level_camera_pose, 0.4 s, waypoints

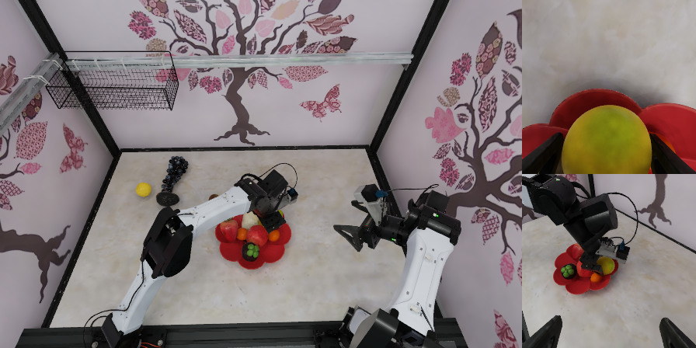R 224 614 367, -69 44 57, 64 2 77, 92. L 39 823 486, 27 93 25, 49 9 -87, 76. Camera 888, 0 77 64, 100 0 0
R556653342431544557564502577092 L510706372527593525549509413076

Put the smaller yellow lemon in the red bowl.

R556653342431544557564502577093 L504693368526593525550509414077
